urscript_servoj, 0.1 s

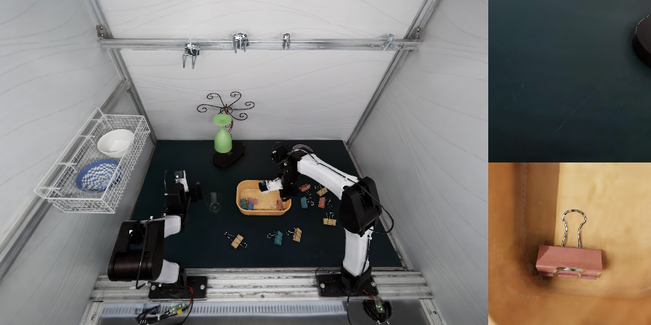R joints 30 114 97 -72 -3 -64, 327 -103 109, -1 6 -100, 100 9 0, 39. L joints 1 83 23 35 -2 -5, 382 319 102, 91 5 -42, 8 -99 7, 88. Camera -133 78 880, 64 -1 -77, -1 -100 1
servoj([0.5279, 1.9886, 1.6975, -1.2513, -0.0530, -1.1191]) # right
rq_move(142) # right
servoj([0.0170, 1.4471, 0.4020, 0.6082, -0.0328, -0.0891]) # left
rq_move(1) # left

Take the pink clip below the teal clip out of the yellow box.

servoj([0.5980, 2.0772, 1.7936, -1.2955, -0.0026, -0.9955]) # right
rq_move(139) # right
rq_move(0) # left
